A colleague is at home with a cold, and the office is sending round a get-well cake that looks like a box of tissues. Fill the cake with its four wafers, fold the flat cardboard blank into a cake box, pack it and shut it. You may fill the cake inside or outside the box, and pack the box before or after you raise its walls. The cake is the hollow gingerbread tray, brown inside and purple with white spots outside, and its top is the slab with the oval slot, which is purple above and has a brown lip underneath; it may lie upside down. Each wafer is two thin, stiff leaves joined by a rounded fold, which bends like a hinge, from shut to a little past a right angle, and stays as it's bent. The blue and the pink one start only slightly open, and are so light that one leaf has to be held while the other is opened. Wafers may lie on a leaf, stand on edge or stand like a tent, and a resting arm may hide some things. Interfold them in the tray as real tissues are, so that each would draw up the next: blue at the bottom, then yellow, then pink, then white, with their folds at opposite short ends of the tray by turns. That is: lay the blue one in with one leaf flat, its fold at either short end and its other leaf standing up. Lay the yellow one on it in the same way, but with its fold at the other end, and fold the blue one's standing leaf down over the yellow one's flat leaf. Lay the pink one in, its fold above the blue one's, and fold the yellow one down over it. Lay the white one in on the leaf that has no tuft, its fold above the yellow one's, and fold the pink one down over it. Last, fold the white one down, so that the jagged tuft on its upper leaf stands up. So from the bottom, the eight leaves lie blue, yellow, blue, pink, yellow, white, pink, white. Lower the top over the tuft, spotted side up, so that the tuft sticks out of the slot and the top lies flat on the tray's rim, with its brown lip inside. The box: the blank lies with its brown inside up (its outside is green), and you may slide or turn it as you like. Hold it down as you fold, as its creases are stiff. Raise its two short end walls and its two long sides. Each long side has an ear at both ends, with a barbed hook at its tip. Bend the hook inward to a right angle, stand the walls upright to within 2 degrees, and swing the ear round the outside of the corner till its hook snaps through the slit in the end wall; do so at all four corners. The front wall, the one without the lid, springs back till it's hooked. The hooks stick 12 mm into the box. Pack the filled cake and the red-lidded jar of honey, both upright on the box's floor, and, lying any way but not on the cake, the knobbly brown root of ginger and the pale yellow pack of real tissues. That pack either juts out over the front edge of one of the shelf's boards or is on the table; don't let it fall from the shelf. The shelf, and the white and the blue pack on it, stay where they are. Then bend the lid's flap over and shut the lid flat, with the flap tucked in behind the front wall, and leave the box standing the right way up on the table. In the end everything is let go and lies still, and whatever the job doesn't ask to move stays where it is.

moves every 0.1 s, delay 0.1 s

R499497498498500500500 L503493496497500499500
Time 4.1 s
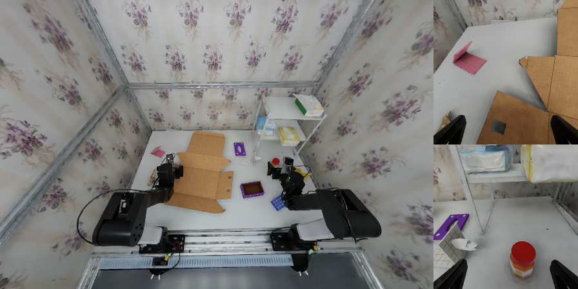C550 R589671361500519598600507498094 L431682364480545587598517513093

R497493496495500500500 L505486492495501498500
R495486493492500499500 L509472487492501497500
R493482492489499499500 L512460486490501495500
R492485491484499499500 L516457481486501494500
R492492488478500499500 L516463474480501493500
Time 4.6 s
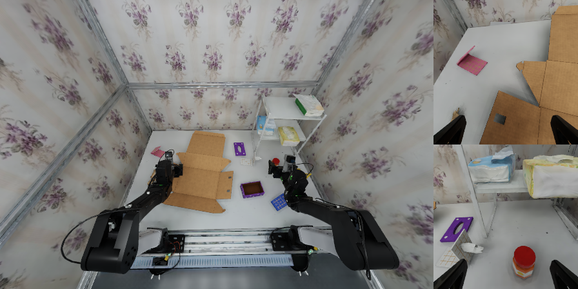C550 R587661360499522598600507500094 L433669361482549585598515512093

R492497483473500498500 L518469465475502493500
R491497479471501498500 L518470460472502493500
R491494475469501498500 L519467456472502492500
R491491472467501498500 L519464454471502492500
R491488469466501497500 L518467454473502492500
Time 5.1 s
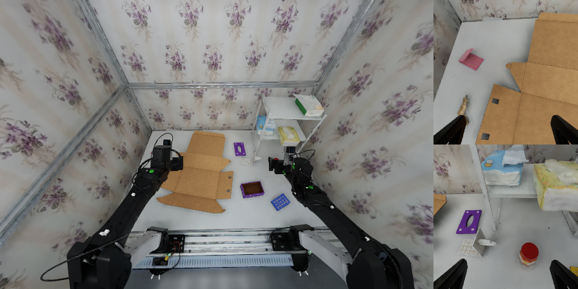C550 R582651357497542591600506501094 L440651354488566574599510507093

R491486466465501497500 L517473456473501493500
R492489464464501496500 L514484459475501494500
R493491463464502496500 L512488463477501495500
R495493463467502496500 L508491468482500496500
R497493464470502496500 L507491473485500497500
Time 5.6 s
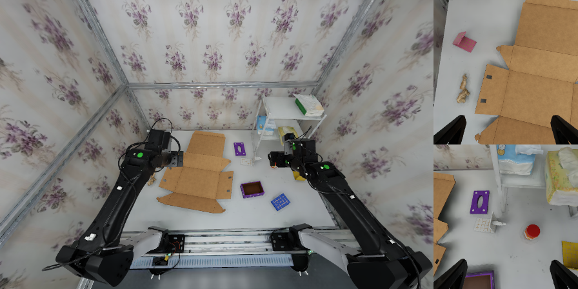C550 R576638351495569572600505502094 L445637344495582558600504503093

R499495466475502496500 L505494479489500498500
R500495469478502496500 L504496484492500498500
R501497474482502497500 L503498488494500498500
R502497479486502497500 L503499491496500498500
R503499483489501497500 L503498494
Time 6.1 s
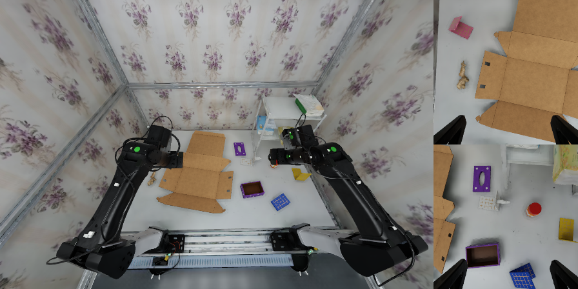C550 R573632345497584554600503501094 L447635339496587549600503502093

R502500486492501498500 L503497496
R502500490495501498500 L503497496
R501500492496501499500 L502496497
R501499494 L502496497
R501498496 L503496497
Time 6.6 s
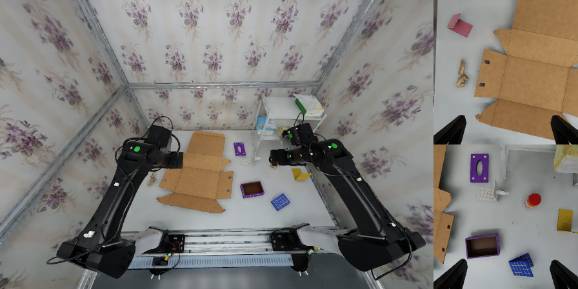C550 R573633342498588548600502500094 L447635339497588548600503502093

R501498496 L502496497
R501498496 L502496497
R501498496 L502496498
R501498497 L502496498
R501498497 L502496498
R501498497 L502496498
R501498497 L502496498
R501498497 L502497498
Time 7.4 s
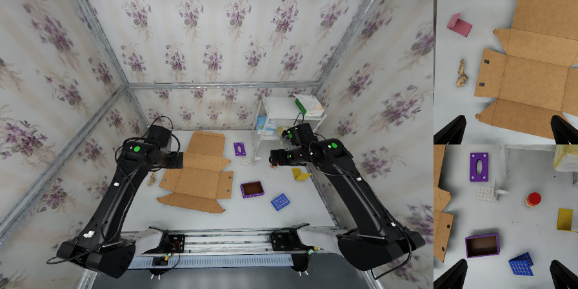C550 R573633341498588547600502500094 L447635339497588548600502502093

R501498497 L502498498
R501499497 L501500498
R501500498
hold
hold
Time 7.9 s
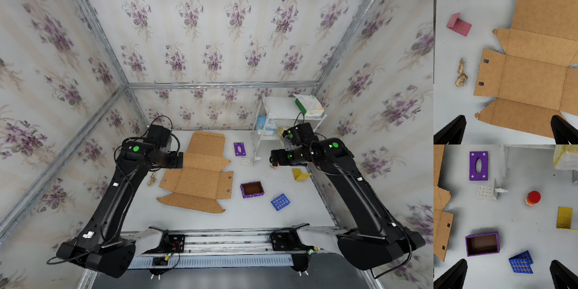C550 R573632341499589546600502500094 L447634338498588547600501502093

hold
L514505499501505500500
L527511498501510499500
L543519497502517498500
L551523497504520497500
L556522498506522496500
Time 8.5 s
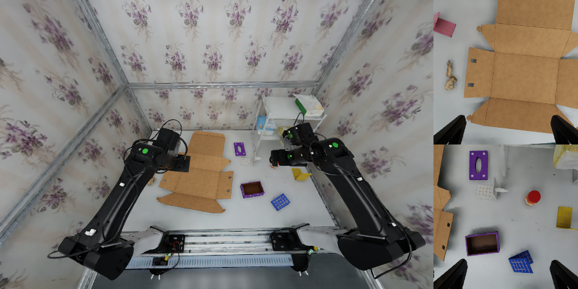C550 R573632341499589546600501500094 L459641336505589545599501487093

L559520500508523495500
L560519502508524495500
L562519503508525494500
L563519504508525494500
L564522505508525495500
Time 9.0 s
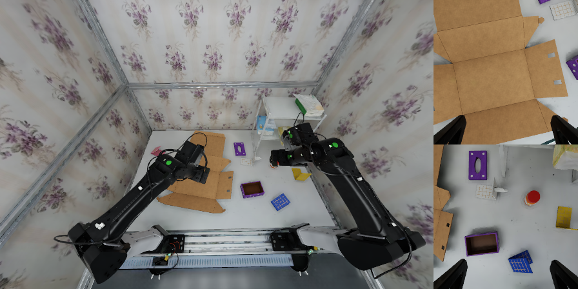C550 R574632341499589546600501500094 L480649333522587544591497459093

L565524504507526495500
L565524503507526495500
L566523503508527494500
L566523501508527494500
L566523500508528494500
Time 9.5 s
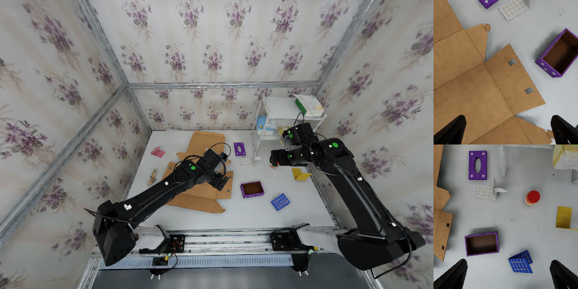C550 R574632341499589546600501500094 L504660332539584537574496432093

L567522500508528494500
L567521499507528494500
L568518500508528493500
L567511501508527491500
L565507501509527490500
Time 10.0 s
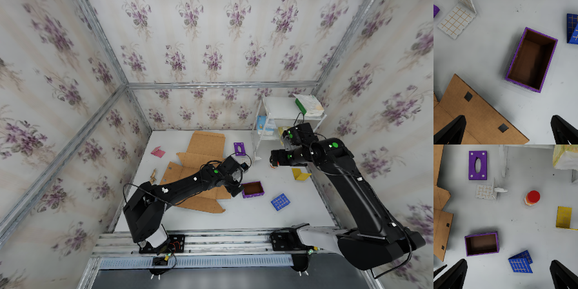C550 R574632341499589546600501500094 L530674329553582523545496411093

L557506500508524491500
L551505499507522492500
L541504498506518493500
L534503499505516494500
L525501499504512495500
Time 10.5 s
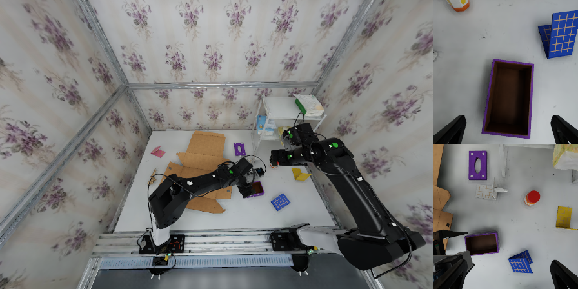C550 R574632341499589546600501500094 L547678329561578513523498403093

L519500500504509496500
L513498500503507496500
L510498500503505497500
L508498501502504497500
L507498501502504497500
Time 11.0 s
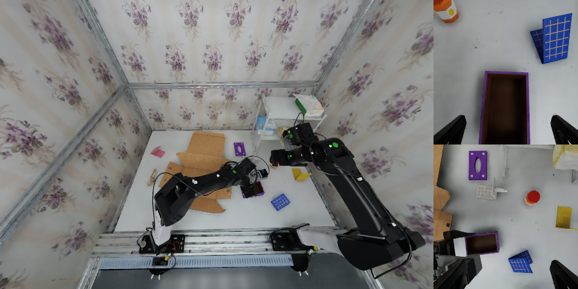C550 R574632341499589546600501500094 L550679328563577510518498402093

L507499501502503497500
L507499501502503497500
L506499501502503498500
L506500501502503498500
L506500501502503498500
L506500501502503498500
L506500501502503498500
L506500501502503498500
L505499501502502498500
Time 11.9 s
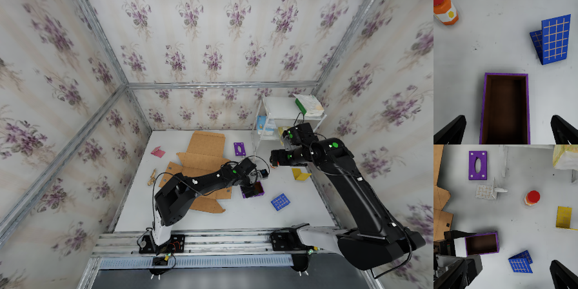C550 R574632341499589546600501500094 L551679329564577510517499401093

L504498501
L503498500
L502498500
hold
hold
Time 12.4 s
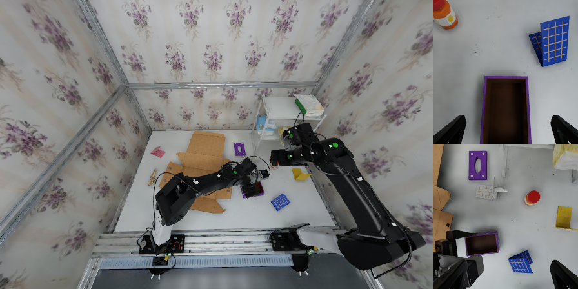C550 R574632341499589546600501500094 L552679329565576510515500401093

hold
L501511502
L502523503500501500500
L501532503
L498539501
L495537500
L496531500
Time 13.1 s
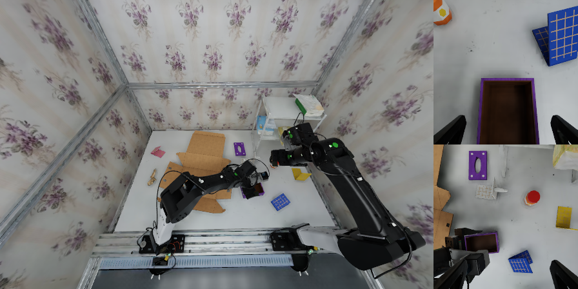C550 R574632341499589546600501500094 L554686329565575510514501401093

L497523500
L497518500
L496512500
L495510499
L494509499
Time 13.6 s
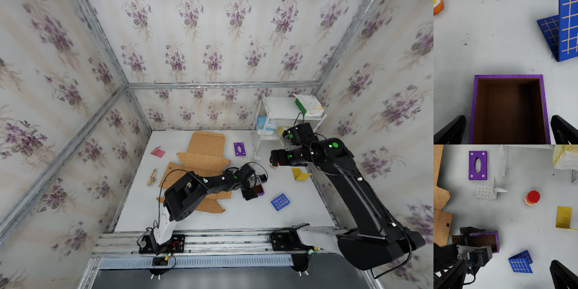C550 R574632341499589546600501500094 L554692330566574510514501401093

L493510498
L492511498498500502500
L492511498498500502500
L492511497498500502500
L492511497498500503500
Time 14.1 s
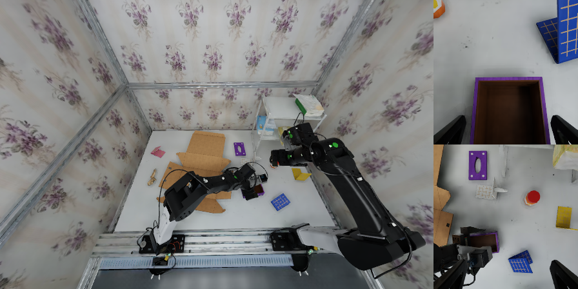C550 R574632341499589546600501500094 L555691330567574510514501401093

L492511497498499503500
L492511498498499503500
L492511498498499503500
L492511498498499503500
L492511498498499503500
L492511498498499503500
L492510498498499503500
L494507499
L497504500
L498502500
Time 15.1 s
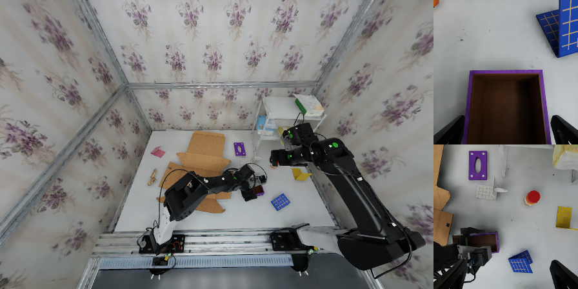C550 R574632341499589546600501500094 L553694329565575509513501401093

L498502499
L498502500
L498502500
L498501500
L498501500
L498501500
L498501500
L498501500
L498501500
L498501500
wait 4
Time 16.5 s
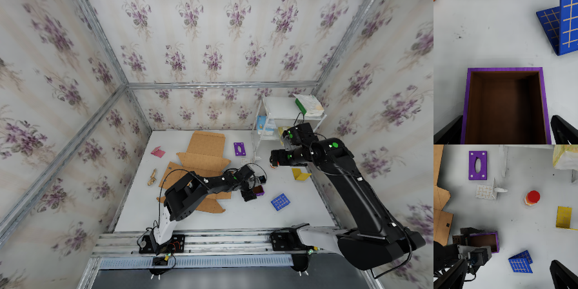C550 R574632341499589546600501500094 L553694329565576509513500401093

L500500501500500500495
L500500501500500500495
L500499501500500499490
L500500501500500499490
L500499501500500499490
L500499501500500499490
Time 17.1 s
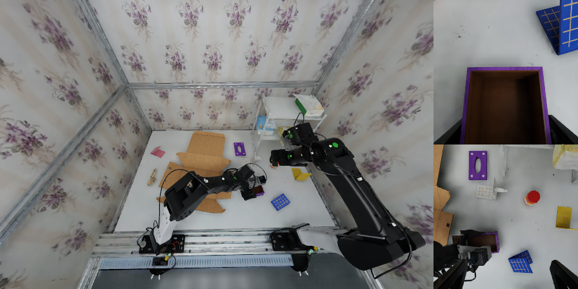C550 R574632341499589546600501500094 L553694329564576509513500401078

L500499501500500499490
L500499501500500499490
L500499501500500499490
L500499501500500499495
L500499501500500499495
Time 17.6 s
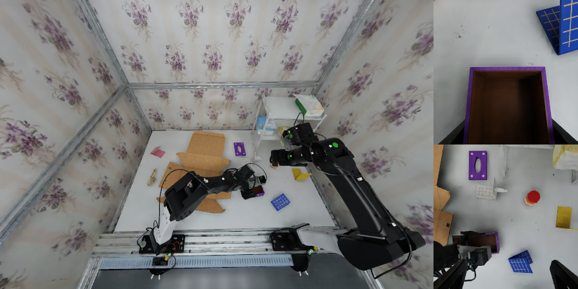C550 R574632341499589546600501500094 L553694329565576509513500401072

L500499500500500500495
L500500500500500500505
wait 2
L499485501
L498470501500499500500
L488450503500493500500
L480431506500488499500
L472426511502481497500
